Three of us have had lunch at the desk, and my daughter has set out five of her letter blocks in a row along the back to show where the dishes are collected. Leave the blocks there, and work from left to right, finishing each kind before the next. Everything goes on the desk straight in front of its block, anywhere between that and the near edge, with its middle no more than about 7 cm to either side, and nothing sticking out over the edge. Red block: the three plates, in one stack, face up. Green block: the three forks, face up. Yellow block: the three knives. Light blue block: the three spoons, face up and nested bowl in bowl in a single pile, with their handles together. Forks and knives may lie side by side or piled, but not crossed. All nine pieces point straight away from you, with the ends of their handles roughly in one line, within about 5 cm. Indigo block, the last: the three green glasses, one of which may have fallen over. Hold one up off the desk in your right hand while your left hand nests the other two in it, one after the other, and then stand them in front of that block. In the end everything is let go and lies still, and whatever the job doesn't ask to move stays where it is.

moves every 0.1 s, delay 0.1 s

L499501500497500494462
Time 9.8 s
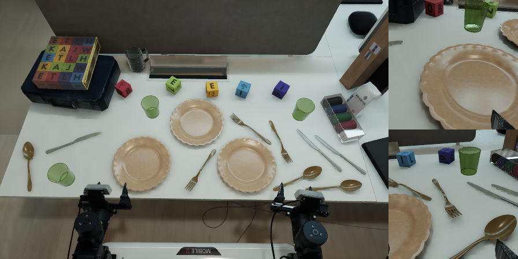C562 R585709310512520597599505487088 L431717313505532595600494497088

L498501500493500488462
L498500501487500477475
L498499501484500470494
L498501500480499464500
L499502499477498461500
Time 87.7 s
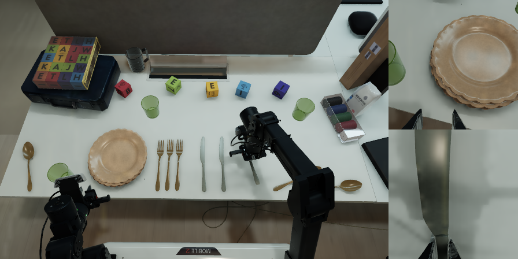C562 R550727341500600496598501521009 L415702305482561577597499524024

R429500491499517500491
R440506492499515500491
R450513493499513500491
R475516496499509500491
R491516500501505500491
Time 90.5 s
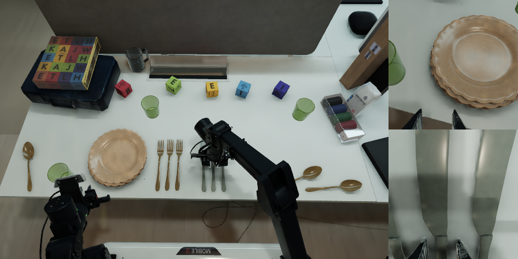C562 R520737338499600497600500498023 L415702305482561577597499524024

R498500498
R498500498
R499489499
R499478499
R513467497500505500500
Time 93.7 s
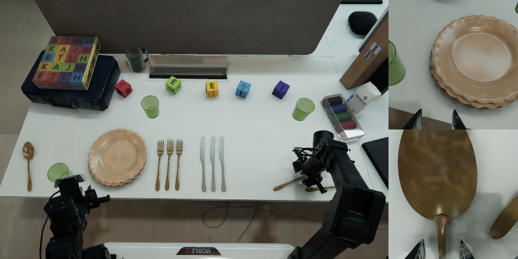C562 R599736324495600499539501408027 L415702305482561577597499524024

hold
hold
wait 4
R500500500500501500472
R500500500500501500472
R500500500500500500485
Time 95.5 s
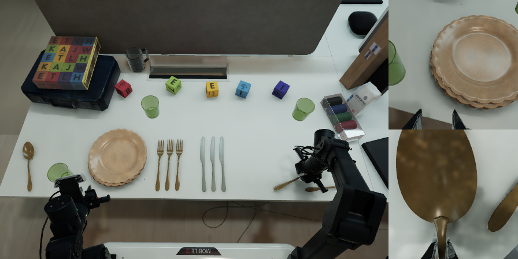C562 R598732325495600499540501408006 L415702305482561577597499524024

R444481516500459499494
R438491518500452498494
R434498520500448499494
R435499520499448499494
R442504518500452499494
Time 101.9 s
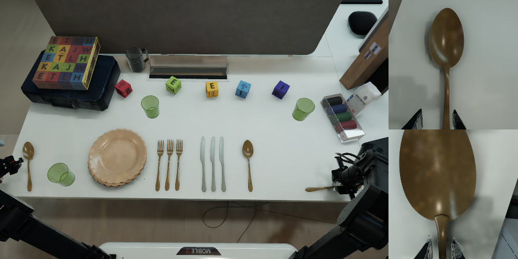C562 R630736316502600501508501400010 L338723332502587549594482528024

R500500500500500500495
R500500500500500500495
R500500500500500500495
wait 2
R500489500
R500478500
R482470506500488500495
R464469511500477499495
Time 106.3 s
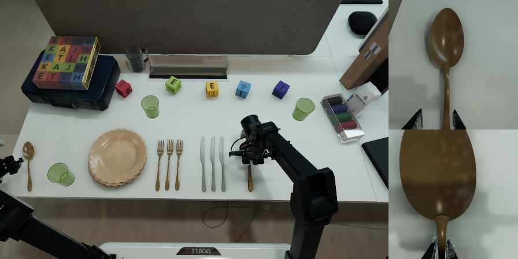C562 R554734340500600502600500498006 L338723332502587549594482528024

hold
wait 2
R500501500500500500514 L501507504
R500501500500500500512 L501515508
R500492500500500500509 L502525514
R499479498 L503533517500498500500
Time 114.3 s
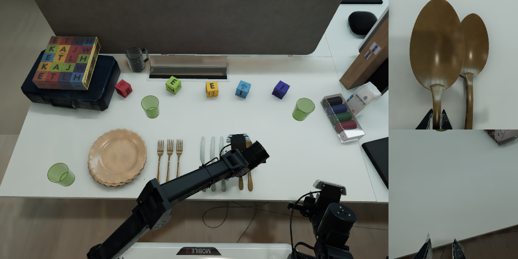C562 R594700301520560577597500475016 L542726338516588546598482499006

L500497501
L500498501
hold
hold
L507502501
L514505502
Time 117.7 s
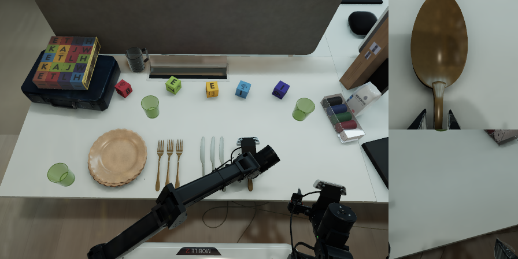C562 R594700301520560577597500475086 L553735340516587547598482499017

hold
hold
R501501509501501500500 L500490499501500498500
R502503518503501499500 L500480498503500495500
R506506535507502498500 L488466495505498494500
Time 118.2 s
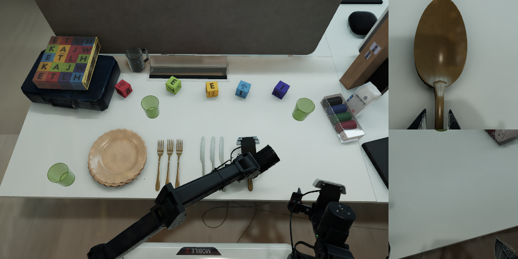C562 R594701303521560578597500475087 L552733339516587547598482499017

R509507546510503497500 L477459494506497494500
R511507559513504496500 L455471493505493499500
R512505566515504496500 L439487493504490503500
R513504569517504495500 L428499492503489506500
R512502569518504495500 L426499492503489506500
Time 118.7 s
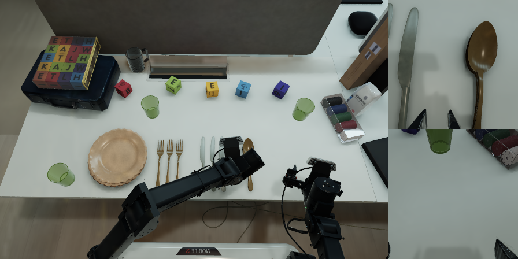C562 R598708326525550583596498472087 L533720334513583554598481506017

R512501568519504495500 L427496493504488505500
R512499568519504496500 L427496492504488505500
R512497568519504496500 L427497491504489506500
R511498566518503496500 L426497491504489506500
R510499558516503496500 L426498491504489506500
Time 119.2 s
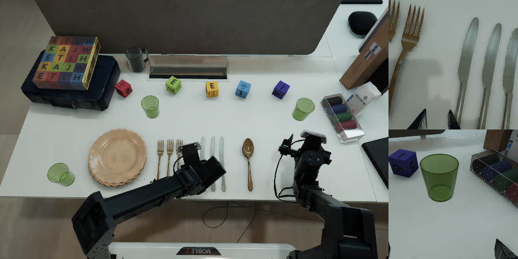C562 R603714358532529590594499467087 L498718329495580559597489522017

R509500551514502496500 L426498490505489507500
R506499537511502497500 L425498490505489507500
R504498525508502498500 L425498490505490507500
R503496512505501499500 L425497490505490508500
R501496504 L425497490506491508500
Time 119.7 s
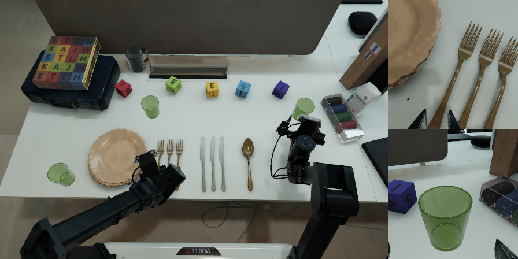C562 R606716377535514593594500465087 L463716323478574563592494539017

R500497500 L425497490506491508500
R499498500 L426497490506492508500
R499498500 L427497489506492509500
R499498500 L427497489505493509500
L428497490505494508500
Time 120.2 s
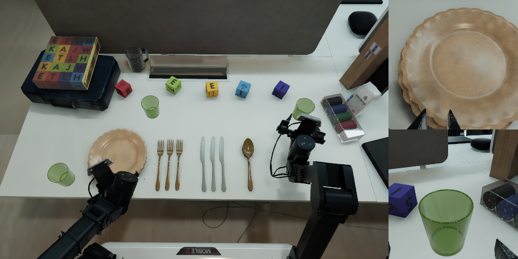C562 R606716378535513593594501465087 L427713318460563566584497554017

L430496491505495508500
L437496492505497507500
L443496494505499507500
L459498498504501505500
L472498501503502504500
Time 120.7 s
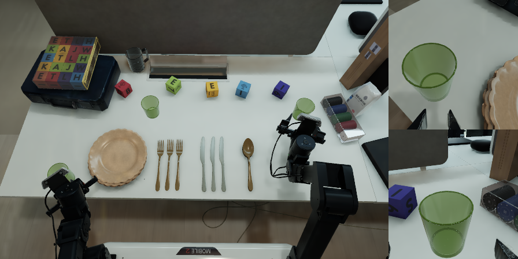C562 R606716378535512593594501465087 L394712312444552565575499566017

L488499504502503502500
L497500504501503501500
L502501503500503500500
L501502502
L501503502
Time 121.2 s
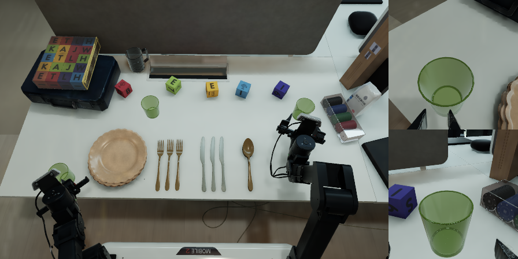C562 R606716378535512593594501465087 L389711312444549567576499565017

L501503502
L501501502
hold
hold
hold
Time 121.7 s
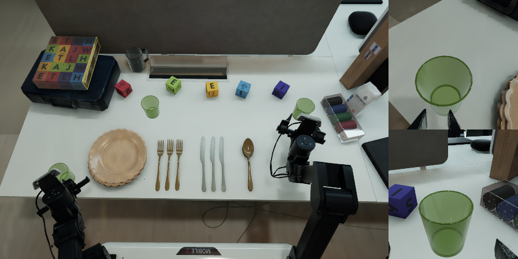C562 R606716378535512593594501465087 L389712312445550567577499564017

R503505507
R505510514
R509517525
R512519531
R513517532
R511514530
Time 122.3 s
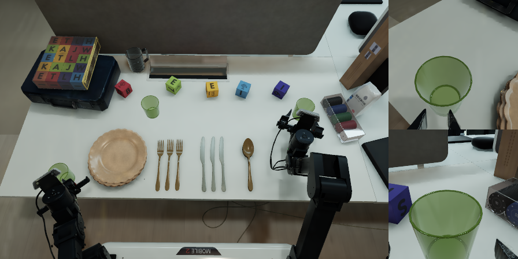C562 R610722388535512593594501465087 L389712312445550567577499564017

R509509524
R508507520
R505504511
R502503504
R501502501
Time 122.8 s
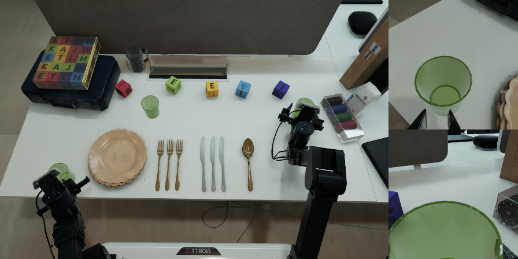C562 R613725397535512593594501465087 L389712312445550567577499564017

hold
hold
hold
hold
hold
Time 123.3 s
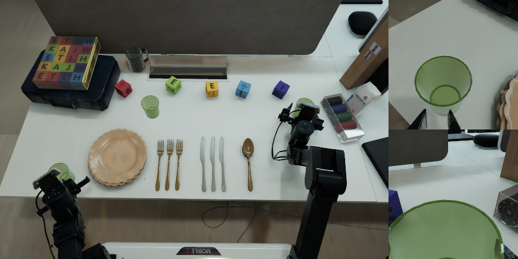C562 R613725397535512593594501465087 L389712312445550567577499564017

R500500500500501499460
R500500500500501499460
R500500500500501500460
R500500500500500500460
R500500500500500500460
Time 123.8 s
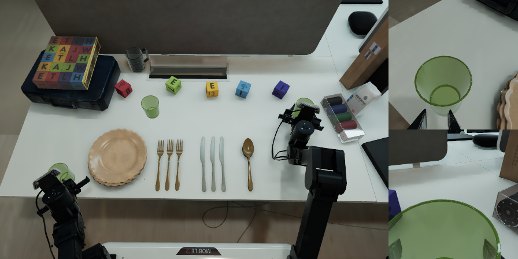C562 R614725397535512593594500465067 L389712312445550567577499564017

R499500500500500500460
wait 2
R501490500
R500480500
R489466495495497500490
R479456490492494499490
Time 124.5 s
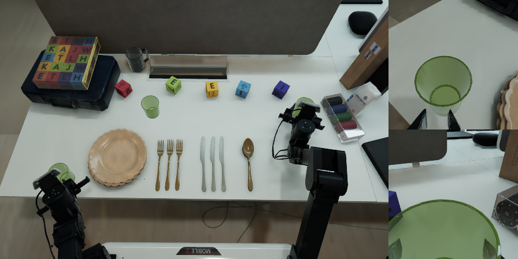C562 R613723396535515592594499465067 L389712312445550567577499564017

R457469481483485498490
R441490474476478498490
R432505469473472498490
R431505467475469499490
R431503466479467500490
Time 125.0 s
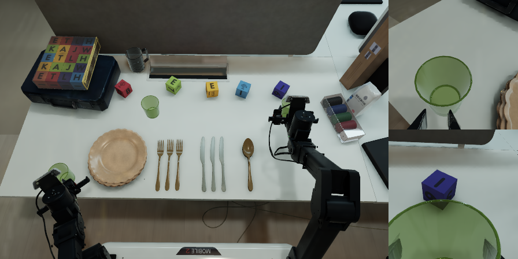C562 R591712387509541591599491494067 L389712312445550567577499564017

R431501466483465502490
R431499466488463503490
R429496466491462505490
R429494466496462508490
R429493465499462510490
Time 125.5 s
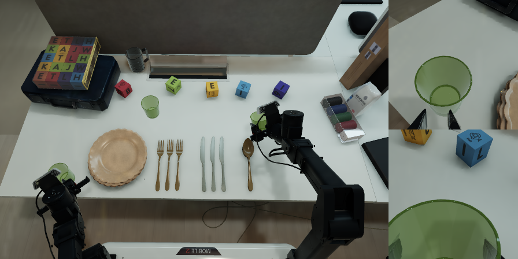C562 R560714373462560571588500548067 L389712312445550567577499564017

R430492465504463513490
R429493464506463515490
R430493464510465518490
R431493465513467520490
R437491468515472521490
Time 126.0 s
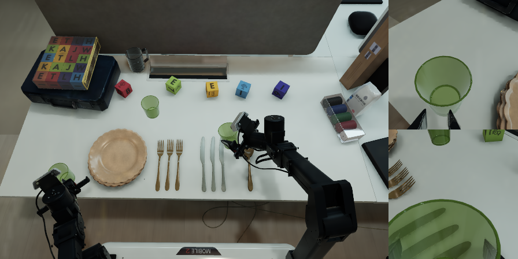C562 R528713359420543541549509587067 L389712312445550567577499564017

R443489471516476521490
R458489478513483517490
R470490483510488513490
R486492491505493508490
R495495495502497504490
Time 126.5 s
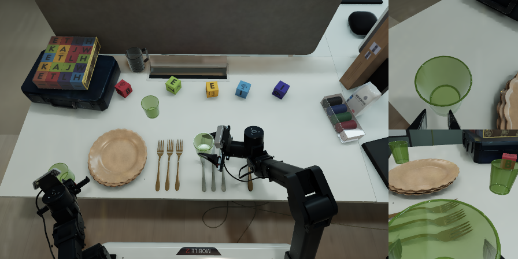C562 R507711349404516521521500598067 L389712312445550567577499564017

R499496497
R500498497
R501498498
R500498498
R500498497
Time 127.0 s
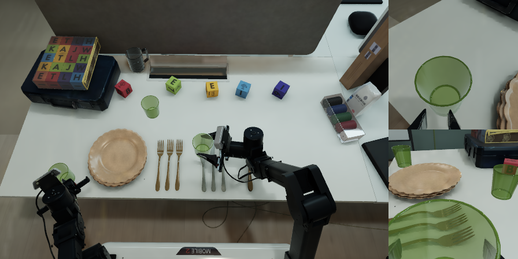C562 R506710349403513520521500598067 L389712312445550567577499564017

R500498498
hold
hold
hold
hold
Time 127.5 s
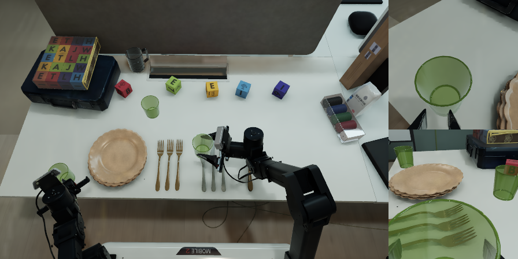C562 R506710348403513519520500598067 L389712312445550567577499564017

hold
hold
L500500500500500500540
L500500500500500500540
L500500500500500500540
L500500500500500500538
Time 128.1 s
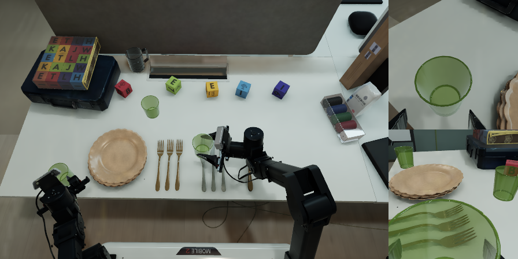C562 R506710348403513519520500598067 L389712312445550567577499564056

L500500500500500500526
L500500500500500500511
hold
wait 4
L496506504
L491511509
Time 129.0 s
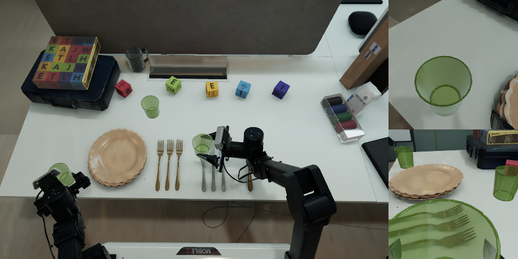C562 R506710348403513519520500598067 L389712313445550567577499564087

L486519515
L483522520
L483519521
L484514521
L486509518
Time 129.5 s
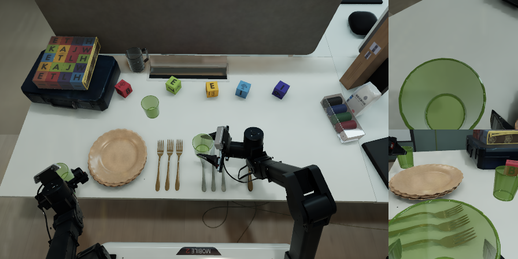C562 R506710348403513519520500598067 L383722320445552566577499564087

L488506516
L493502509
L498500503
hold
hold
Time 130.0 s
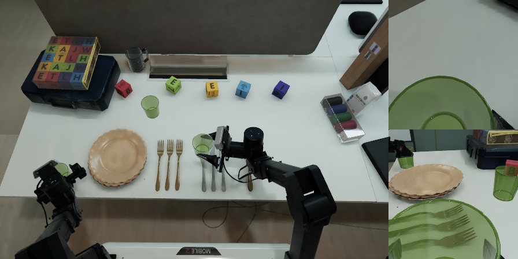C562 R506710348403513519520500598067 L379724324445550567577499564087

hold
L500500500500501500460
L500500500500500500460
L500500500500500500460
L500500500500500500460
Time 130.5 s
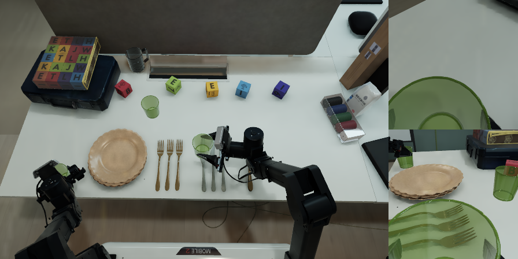C562 R506710348403513519520500598067 L379724325445550567577499564070

L500500499500500500460
L500500500500500500460
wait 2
L500490500
L500480500
L510466502495504500490
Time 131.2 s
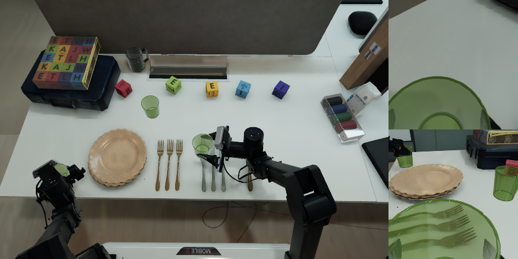C562 R506710348403513519520500598067 L379722324445550567577499564070

L520460502490508499490
L540470504481517497490
L553485504474523496490
L561494503472528495490
L561492503475530495490
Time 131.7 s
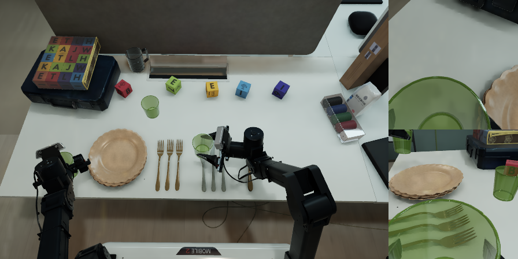C562 R506710348403513519520500598067 L393705328462564567590509543070

L561491504479532495490
L562489504481534494490
L562488504484535494490
L563487504487536493490
L563487504491537492490
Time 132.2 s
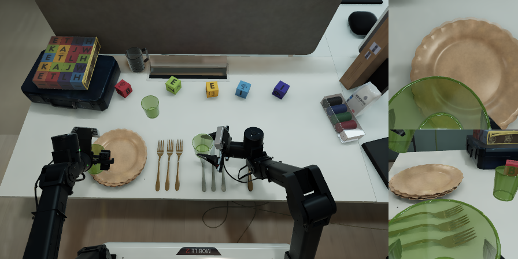C562 R506710348403513519520500598067 L420698333500583556599507490070

L562485504494537490490
L562484504498537489490
L563483504500537488490
L564482504504537486490
L563481504506536485490
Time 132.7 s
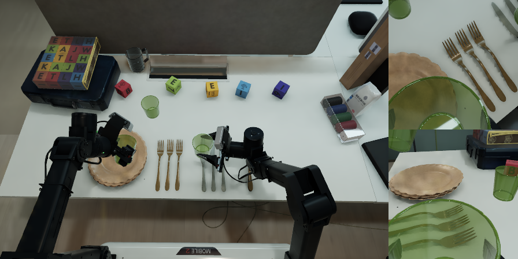C562 R506710348403513519520500598067 L448690338541582541578493438070

L563480504510535484490
L563479505512533482490
L565480506514529482490
L566481507515526482490
L563487505512519485490
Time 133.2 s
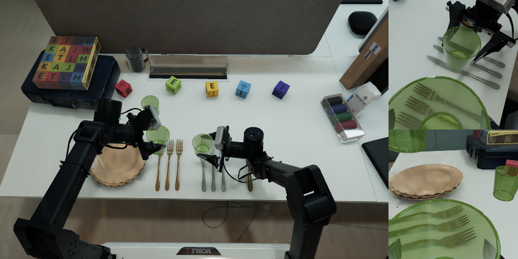C562 R506710348403513519520500598067 L476684342574563524537493407070

L557492505509513488490
L551498504505507492490
L547503504501504495490
L536505503499501497490
L527503504
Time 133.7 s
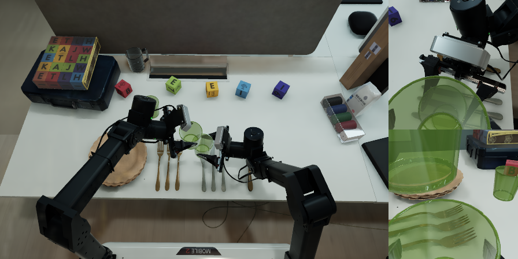C562 R506710348403513519520500598067 L501684345584551517520500402070

L514499502
L506498501
L502497500
L501497499
L501497499
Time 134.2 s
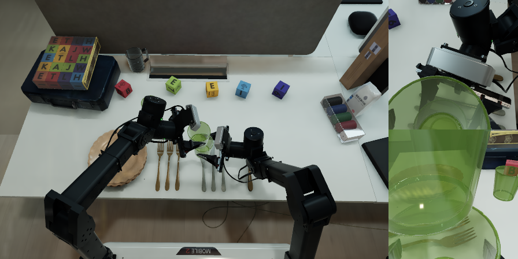C562 R506710348403513519520500598067 L506685346584550518521500402070

L501497499
L501497499
L501498499
L501499499
hold
hold
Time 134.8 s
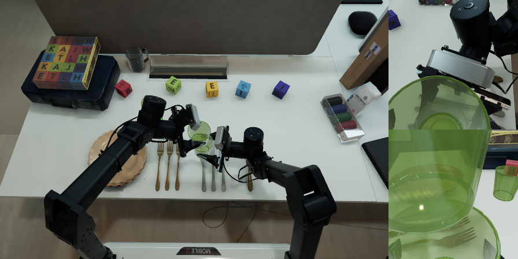C562 R506710348403513519520500598067 L506685346585550518521499402070

hold
hold
L505503502
L510506503
L510507504
L506505504
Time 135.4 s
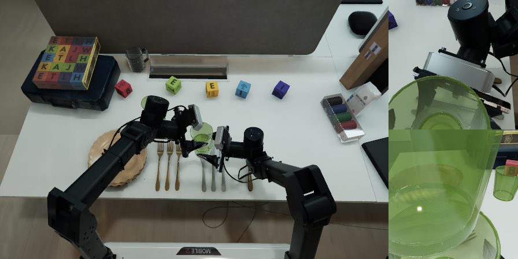C562 R506710348403513519520500598067 L508686346585550516520498402070

L502507505
L500511504
L499519502
L499524502
L499526503
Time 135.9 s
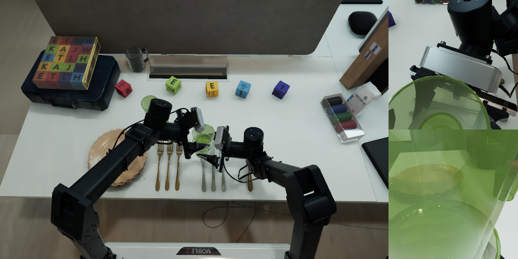C562 R506710348403513519519500598067 L509691347586549517520499402070

L499526502
L500520502
L500514501
L500507500
L500504500
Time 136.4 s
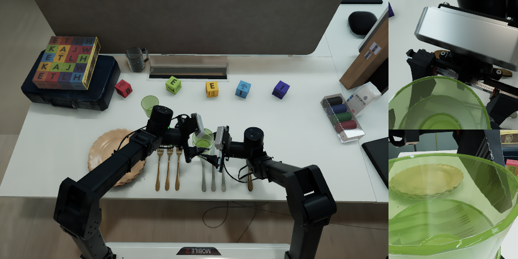C562 R506710348403513519519500598067 L509699347585549518521499402070

L499504499
L499504499
L499504499
L499504499
L499504499
L499504499
L499504499
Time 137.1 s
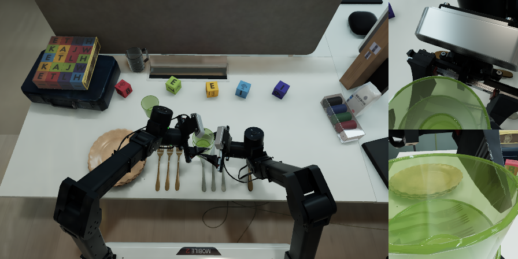C562 R506710348403513520520500598067 L509699348586549518521499402070

L499504499
L499503499
L499503500
L499503500
L499503500
L499503500
L499503500
L499503500
L499502500
L500502500
L500502500
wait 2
L500501500500500501519
L500501500500500501519
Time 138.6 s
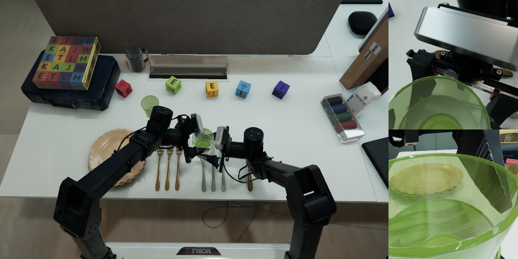C562 R506710348403513520520501598067 L509700347585549518521499402070

L500500499500500500517
R500503498 L502489502502501496500
R500504498 L503486503503501495500
R501504498 L502488502502501496500
R501503499 L501491502502500497500
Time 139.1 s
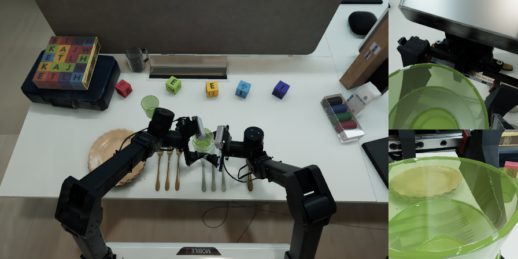C562 R506709348403512520520500598067 L509702347584551517520499402087

R500502499 L490492499
L480492496
L465491493499500501500
L456491491
L449501506494486508500
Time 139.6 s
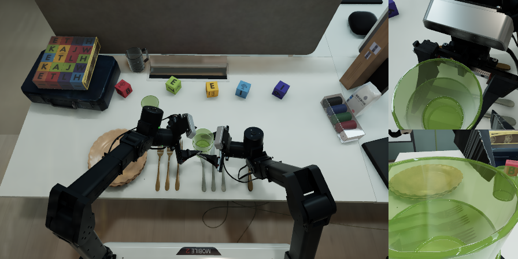C562 R506710348403513520520500598067 L500697346585549519522500402087

L446512522489472514500
L446522539488458516500
L446526548490449515500
L446525554497444509500
L444525556503442504500
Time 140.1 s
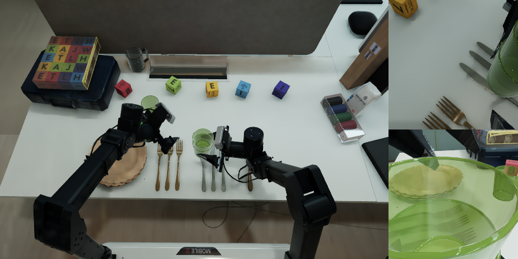C562 R506710348403513520520500598067 L477701359555566551569499427087

L447524553510446497500
L450520550515450494500
L462512539516463493500
L470507528514473494500
L484502515509486497500
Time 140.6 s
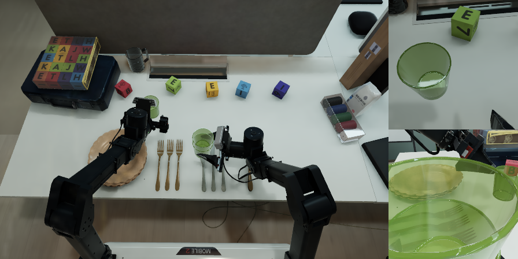C562 R506710348403513520520500598067 L458711379509554583599501489087

L491501506504493499500
L495502502501497500500
L496503500
L497504500
L497504500
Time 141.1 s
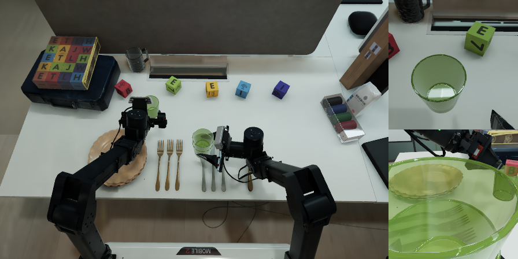C562 R506710348403513520520500598067 L455711382503549587600498497087

L497503500
L498502500
hold
hold
hold
